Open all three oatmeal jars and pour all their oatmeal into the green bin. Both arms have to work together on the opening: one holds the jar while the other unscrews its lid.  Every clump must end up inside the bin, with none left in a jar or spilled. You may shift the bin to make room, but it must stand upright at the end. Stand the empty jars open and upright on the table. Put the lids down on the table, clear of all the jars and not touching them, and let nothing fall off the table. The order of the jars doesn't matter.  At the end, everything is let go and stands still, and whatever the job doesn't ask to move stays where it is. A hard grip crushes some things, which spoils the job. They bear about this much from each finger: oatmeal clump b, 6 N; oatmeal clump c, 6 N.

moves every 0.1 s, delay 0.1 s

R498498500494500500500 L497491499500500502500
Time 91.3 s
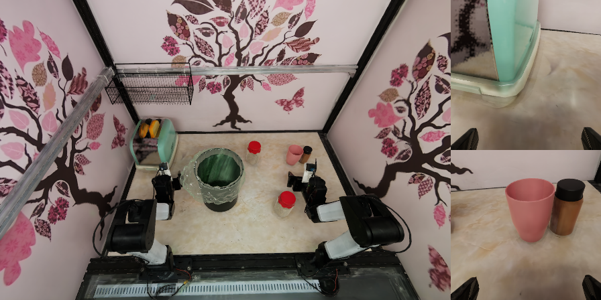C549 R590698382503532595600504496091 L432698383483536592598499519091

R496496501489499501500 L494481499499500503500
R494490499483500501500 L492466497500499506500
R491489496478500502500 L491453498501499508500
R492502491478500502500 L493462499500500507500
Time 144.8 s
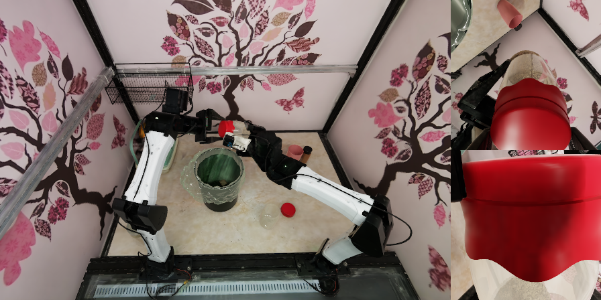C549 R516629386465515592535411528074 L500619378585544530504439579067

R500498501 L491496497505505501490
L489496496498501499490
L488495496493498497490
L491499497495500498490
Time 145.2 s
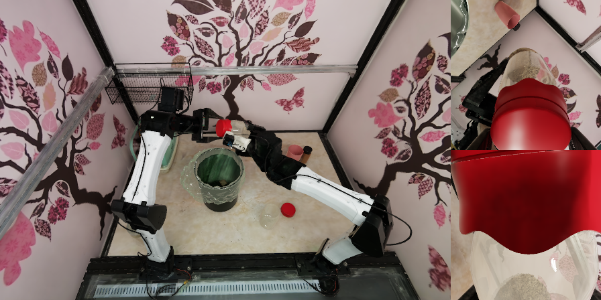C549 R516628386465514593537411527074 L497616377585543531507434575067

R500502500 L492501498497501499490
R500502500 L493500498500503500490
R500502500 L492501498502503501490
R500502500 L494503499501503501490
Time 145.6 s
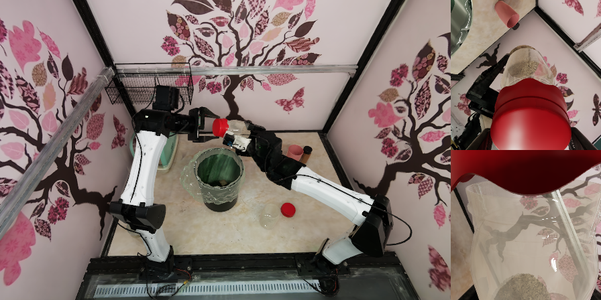C549 R516628386465514593538411527074 L494614376585543531506434575067

R500502500 L496505501
R500502500 L499504501
R500502500 L500505502
R500502500 L500507503
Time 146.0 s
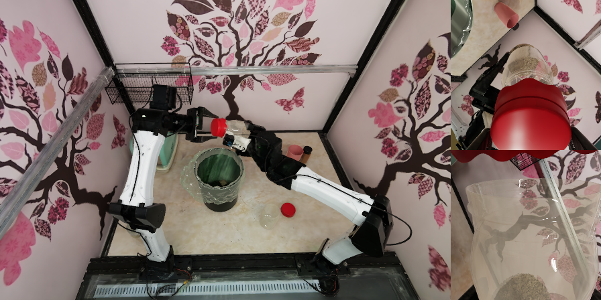C549 R516628386465514593536411527074 L493613375585543531508433574067

R500502500 L500507504
R500502500 L500507503498502499490
R500502500 L500507503498502499490
R500502499 L500507504497502499490
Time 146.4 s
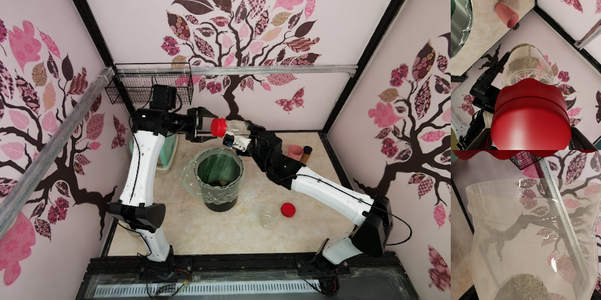C549 R516628386465514593536410527074 L493613375585543531508432573067

L500507504497501499490
L499507504497501499490
L499507504
L499506504
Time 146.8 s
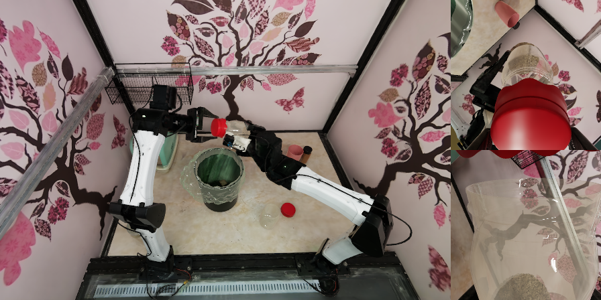C549 R516628386465514593535410527074 L493613375585543530508432573067

L500506504
L500507504
L500507504
L500507504
L490507502498501501490
L481508500499500503490
R500498491501501496490 L472516497500500507490
R500498483501502491490 L468523494501500510490
R502497475501503484490 L468530491501501512490
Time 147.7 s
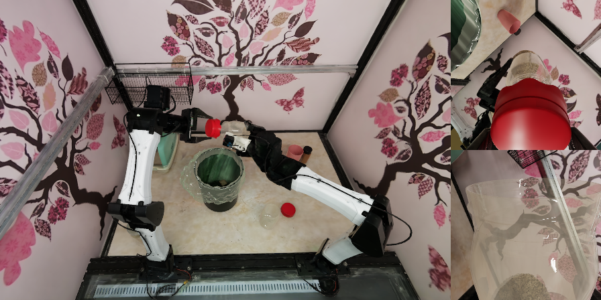C549 R516629386466515593534410527074 L487615375583546532509432573066

R504492468502504480490 L468534489502501514490
R508488469503505477490 L468533486503501516490
R511484473504506476490 L468531485504501517490
R512481479505507476490 L468532486504501518490
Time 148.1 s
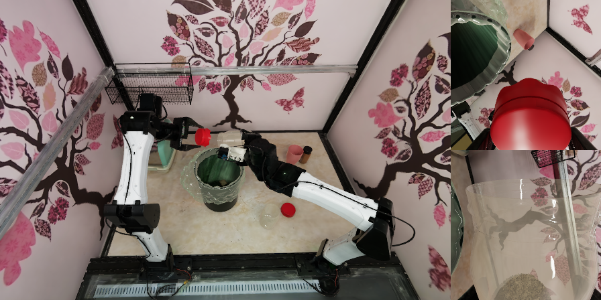C549 R514631376469522592515405528074 L477625374577555532517434573066

R512480482505507476490 L468534487503502518490
R512481486505507475490 L467536487502502519490
R510483489504506474490 L467536487502503519490
R508488494503506473490 L467536486501503519490
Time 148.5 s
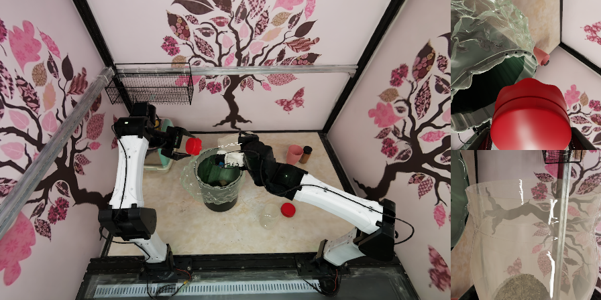C549 R515627370476525594494403524074 L468635371568566533528436571066

R504494497503505471490 L468535486501504519490
R502499499502505470490 L468536486500504519490
R501499499502504470490 L469537486500505519490
R501496499502504471490 L470538487500505519490
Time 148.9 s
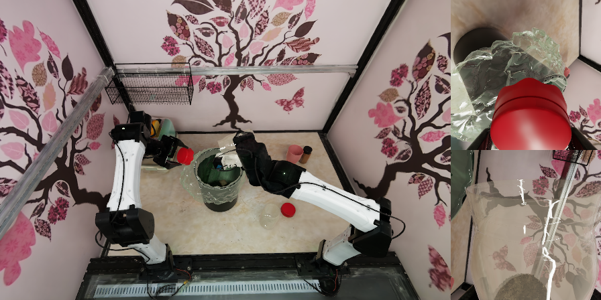C549 R515625369485527595471407522074 L459646367558576531540441571066

R501493499503504471490 L470538488500506519490
R500494498503504471490 L471537489500506519490
R498495498503504470490 L471538490500507519490
R498496498503504470490 L473539490499507518490
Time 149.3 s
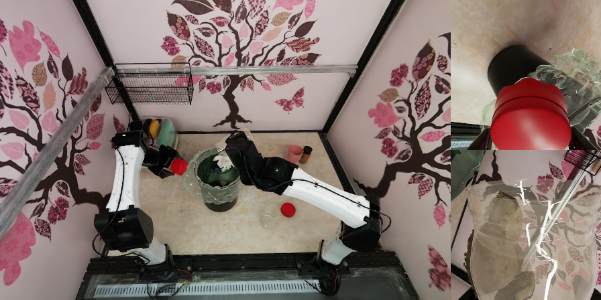C549 R513623369492528596449416521074 L451658364547584526552450569066

R497497499503503470490 L474539490499508518490
R497497498503503470490 L475539490499508518490
R496497498503503470490 L475539489499508518490
R494498498503504470490 L476539488498508518490
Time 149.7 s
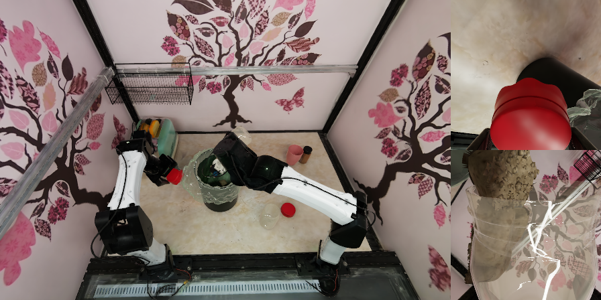C549 R510622369499527596430431519074 L446671361536591520564460566066

R494499498503504469490 L476539488498508518490
R495501498503504471490 L477539487497508517490
R496502497503503472490 L478539486497508517490
R500501498502503479490 L479538484496509516490
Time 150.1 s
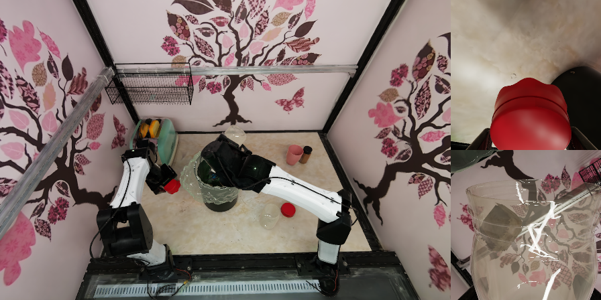C549 R506622368506524597416448518074 L440684357524596514573472562066

R502499498502503486490 L480537483495509516490
R505499498502503490490 L481537482494508516490
R504499498502503492490 L482537481493508515490
R503500498502502493490 L485539482493507514490
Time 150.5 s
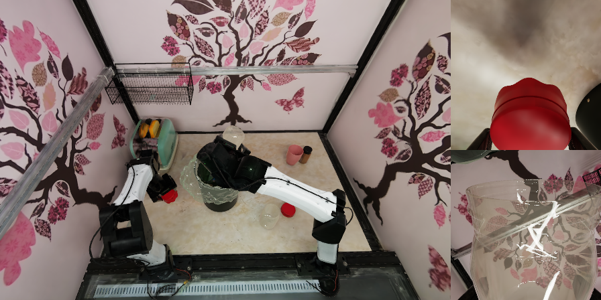C549 R505622368509523597412457518074 L436696352514599507580484558066

R503500498501502494490 L487538484493506512490
R502500499501502494490 L490530489494505509490
R502500499501502494490 L491528492495503507490
R502500498501502495490 L493526494496503506490
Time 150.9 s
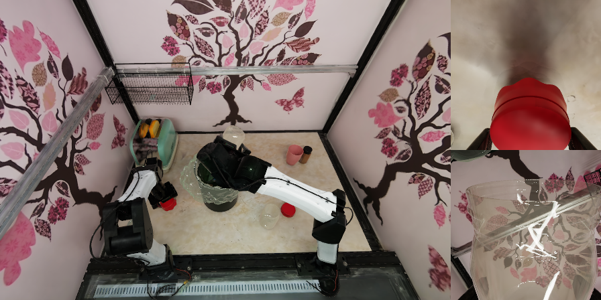C549 R506622368509523597411457519074 L434706348506600503584494554066

R502501499501502495490 L495526492496502505490
R502501499501502495490 L496524492496502504490
R502501499501502495490 L496517493497501504490
R502501499501502495490 L496515493497501503490
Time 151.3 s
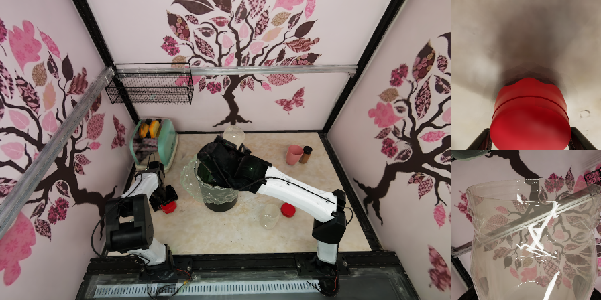C549 R506622368509523597411457519074 L433712348504600502585496553066

R502501499501502495490 L497514493496501503490
R502501499501502495490 L497515491496501503490
R501501499501502495490 L498516490495501503490
R500501499501501496490 L498516490495501503490
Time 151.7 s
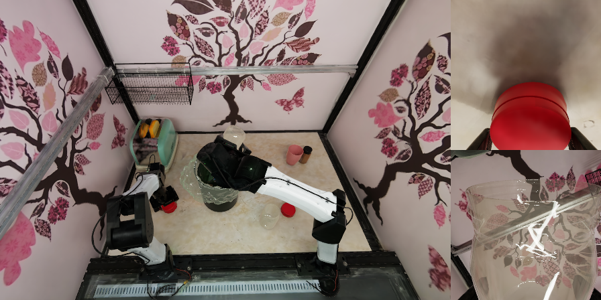C549 R506622368511522597411459519074 L433715348503600503585496553066

L498515491495501503490
L498514489495501502490
L498514489495501502490
L498514489495500502490
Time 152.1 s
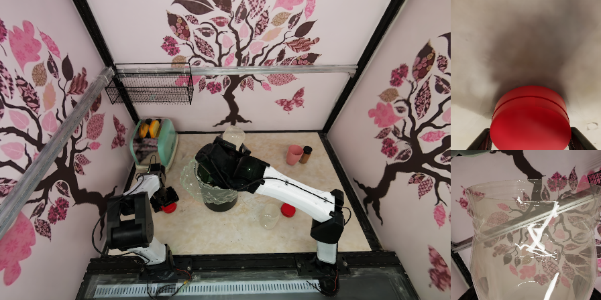C549 R506622368512522597410461520074 L433715348503600503585496552066

L498514489495500502490
L498514489495500502490
L498514489495500502490
L498514489495500502490
L498514489495501502490
L498514489495500502490
L498514489495500502490
L498514489495500502490
L498514489495501502490
L498514489495501502490
R500500500502503515490 L498514489495500502525
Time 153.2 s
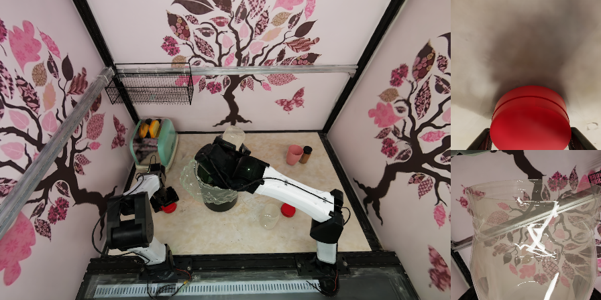C549 R506622368512521597410461520074 L433715348503600503585496552066

R500500500504506529490 L498514489495501502525
R500500500506511550490 L498514489495500502523
R500500500508514565490 L498509490495500502500
R500500500509515572490 L498497491496501502500
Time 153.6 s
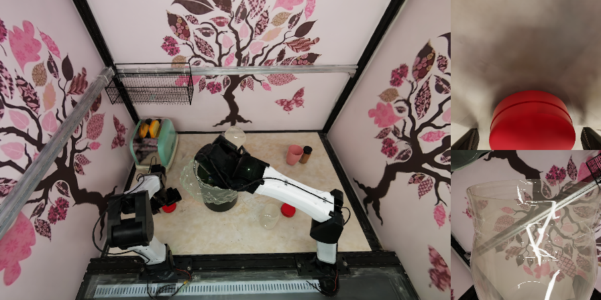C549 R506622368512521597424439523074 L433717348503600503585496552090

R500500500509516573490 L498488490495501502500
R499508510504512559490 L495473490496501502500
R499516520500507546490 L493460492498502503500
R498516519498503529490 L494466492498502503500
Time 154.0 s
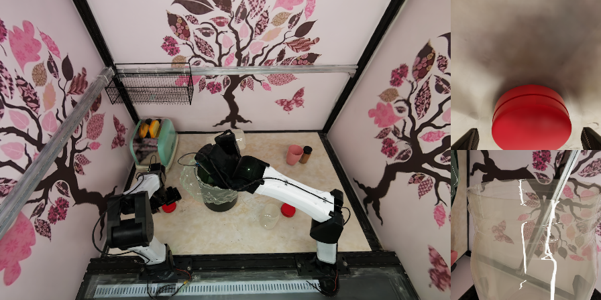C549 R506623368512522597476406524074 L433713349503600502586496552090

R497520524496500523490 L491466487497504504500
R496518524496498522490 L487467481496505505500
R493520524496496522490 L484464481497505505500
R495519526495496522490 L482458479499506506500
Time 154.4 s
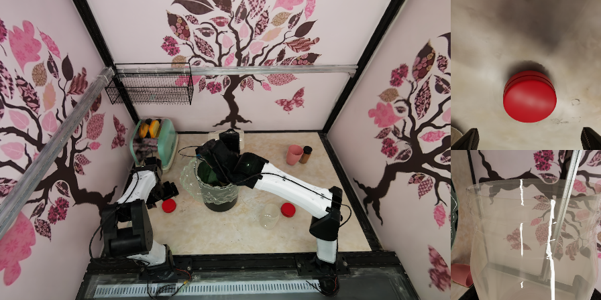C549 R506627374511526596492404527074 L431704349502600505587496549090

R496513526496495524490 L482458477499508506500
R496509525497495525490 L482460473498508507500
R497511526497495526490 L482462468497508507500
R497508526497494528490 L482465464497508507500
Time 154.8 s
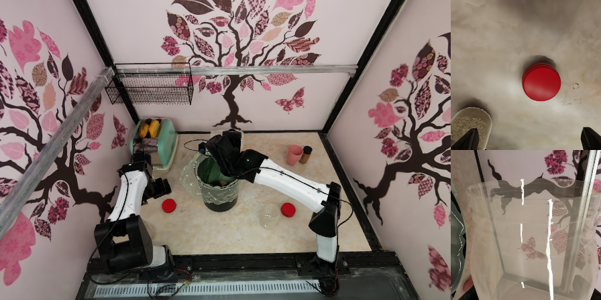C549 R507637383506534594506406533074 L426689346497599512590497543090

R497503523498494528490 L483470464497508506500
R497503525498494530490 L485476461496506504500
R497503528498493533490 L486481458496505503500
R496506531497492535490 L487486454495504502500
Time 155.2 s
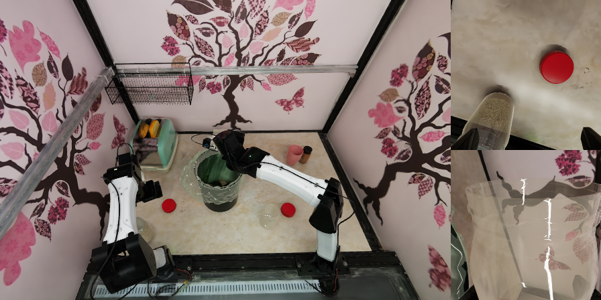C549 R507646392498540592521410539074 L420680338494599514592500539090

R495507532497491536490 L489488453496504502500
R491513530495489535490 L491492453496504501500
R489524529493488532490 L493496452496505500500
R488536528490487530490 L496500457495505498500
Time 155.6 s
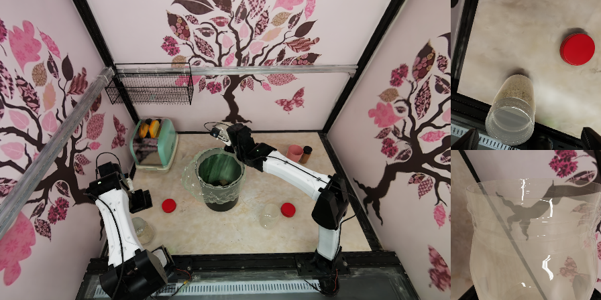C549 R510647403484538591544420541074 L415674325490598515591503540090

R488547527488486528490 L501502462495505497500
R488553527487486528490 L505504476496506496500
R485549524488485529490 L507505485496505496500
R486539522491486532490 L508505492497505496500
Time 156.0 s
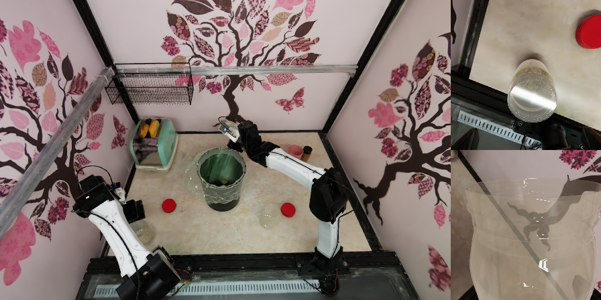C549 R512661413470542585558437552074 L412673316490598514592504539090

R487526522494487534490 L507505494497503497500
R490520523497490536490 L506505494497501497500
R490520524498491536490 L506505494497501497500
R489523520500493536490 L506505494497500497500
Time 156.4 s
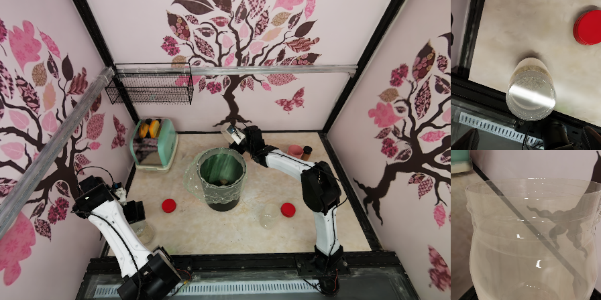C549 R511675421454540579568458561074 L412673316490598515593504537090

R489525517501494536490 L506505494497500497500
R491524512503495535490 L506505494497500497500
R492521510505496534490 L506505494497500497500
R495519506506497531490 L506505494497500497500
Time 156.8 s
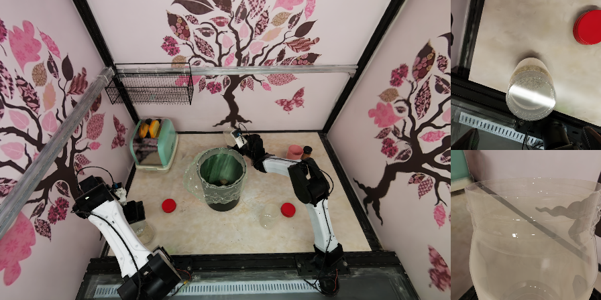C549 R510691428444529578576481562074 L412673316490598515593504536090

R497516502507497527490 L506505494497500497500
R498504499507496521490 L506505494497500497500
R499500497507496516490 L505504495498500498500
R500498497506496512490 L503503496
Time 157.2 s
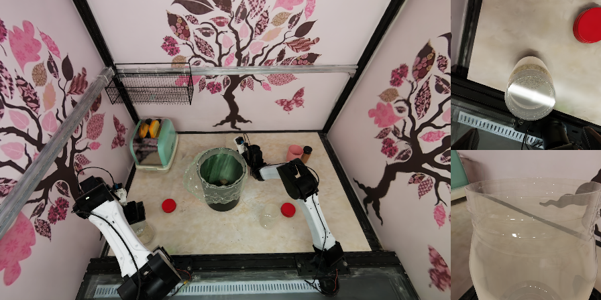C549 R509702429441518579579495561074 L413674315491599513593503536090

R501502497506497510490 L502501498
R502508496504497508490
R502507496503497506490
R502504496502496505490
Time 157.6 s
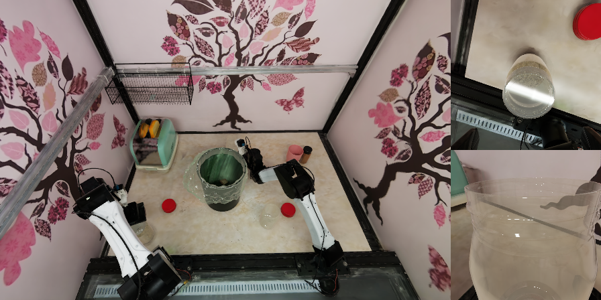C549 R509705429440512579579498561074 L414674315492599513593503536090

R502500496503496505490
R502502496503496505490
R502505496502497504490
R502507496502497504490
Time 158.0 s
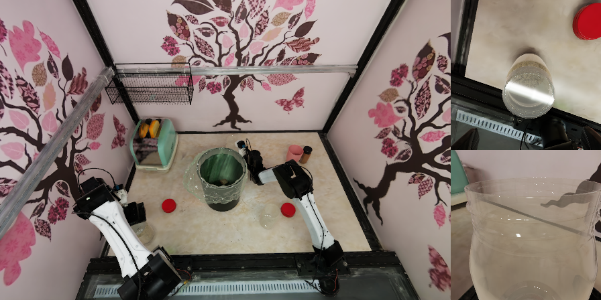C549 R509706429440510579579498561074 L414674314492599513593503536090

R502509496501497503490
R502509496500497503490
R502509497499497502490
R502509497498497502490
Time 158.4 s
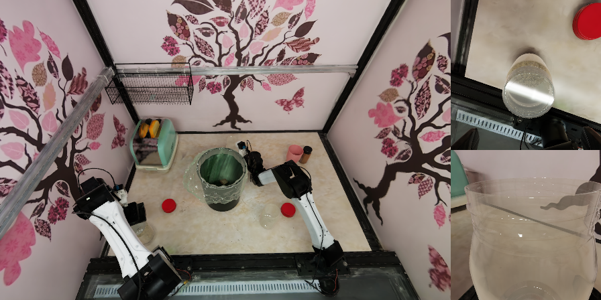C549 R509707429439507579579498561074 L414674314492599513593503536090

R502509497498497502490
R502509497498497502490
R501509497498497502490
R501508497498497501490
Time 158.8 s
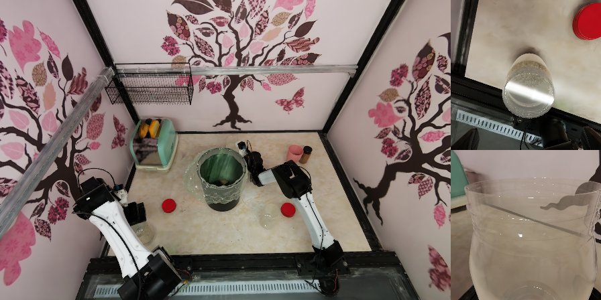C549 R509707429440507579579498561074 L414674314492599513593503536090

R501509496498497501490
R502509497498497501490
R501509496498497501490
R501509496498497501490
R501508497498497501490
R502509497498497501490
R501509496498497501490
R502508497498497501518 L498508503497501498500
R502509497498497501518 L495515505494501497500
R501509496498497501516 L494524507491501496500
R501508497499497501500 L493527508490501497500
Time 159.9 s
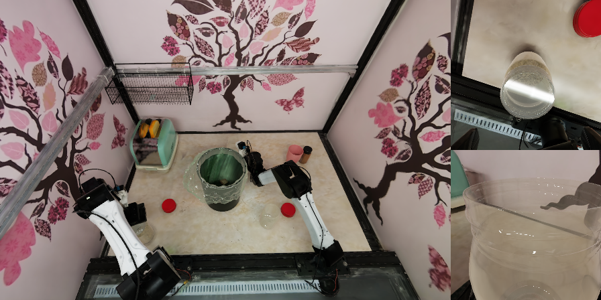C549 R509707429440507579579498561090 L414676314495599510593501536090

R507500491498496500500 L492528507491501498500
R512493486496496499500 L492526504493500500500
R522486480494494494500 L492521502495499501500
R528468480495491492500 L493517502496499502500
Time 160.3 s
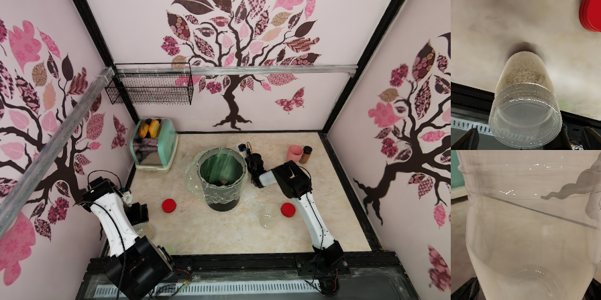C549 R511712427440513579579499561090 L414686316502600501594498533090

R532460482498486489500 L493513503497499503500
R534463483499482487500 L494512502497499503500
R534478480498477486500 L495509501498499502460
R534491474495473485500 L495506501498498502460
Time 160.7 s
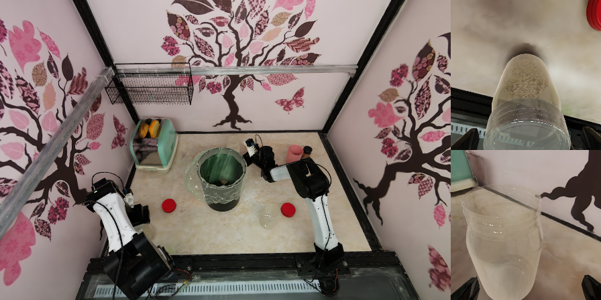C549 R523701425436522574574492566090 L413690317501600499594499533081

R531494469495471488500 L495503501498499502460
R528489464496470491500 L495503500498499502460
R524478462499471495500 L495503500498499502460
R521467461502472499500 L496503500498499502460
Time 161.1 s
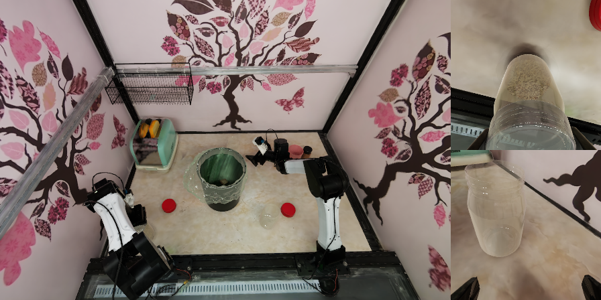C549 R536700421427535559558486580090 L413690316501600499594500533065

R514466466503476501500 L496503501
R511460467505478503500 L497496500499498501490
R509455467506480503500 L498489499500497501490
R511449465507480504500 L500482498501496500490
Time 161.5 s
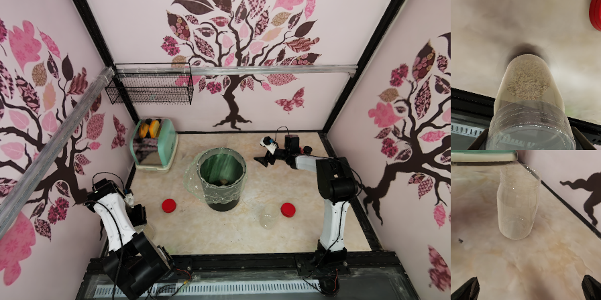C549 R543695414420538546543484589090 L413690316501600498594500533065

R508455473506485504500 L499482498501497501490
R504445470509486503500 L502473504504497500490
R500439464510487500500 L505466508506496500490
R492429458513490496500 L513457518513495498490
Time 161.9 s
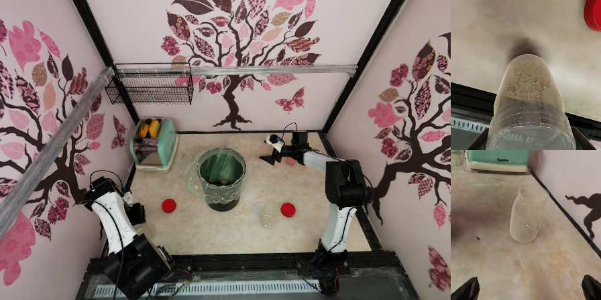C549 R547684408416536540534477591090 L413685317501600500594499534065

R485422456516494493500 L520453525518494496490
R477425456518499490500 L528453529522494493490
R472437457517504488500 L531454531523494490490
R474450459515509488500 L532454532524494488490
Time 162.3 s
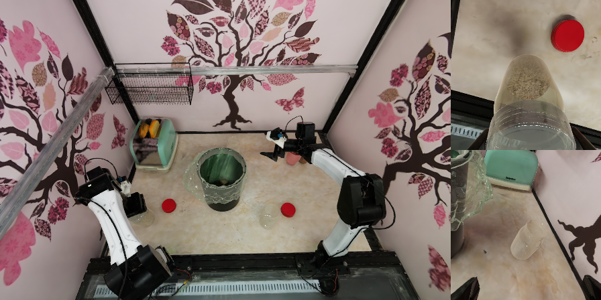C549 R541659397417535544527457586090 L418672324502598518593491537066

R479460463514513488500 L532454532524495486490
R483465464514516490500 L531451533524496485490
R485464465515518492500 L530448533525498484490
R489471469513517495500 L529449531524499484490
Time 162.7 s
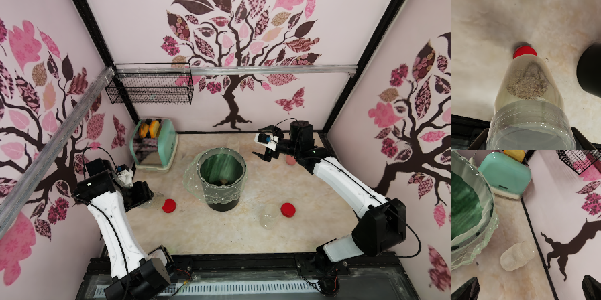C549 R530643384426535557527438573090 L427659332513591539589473536066

R493476476511515498500 L527450529522501485490
R499486485507513499500 L523456525519501487490
R497490487507510500500 L522454525519502488490
R492488484508508500500 L521454525519503488490
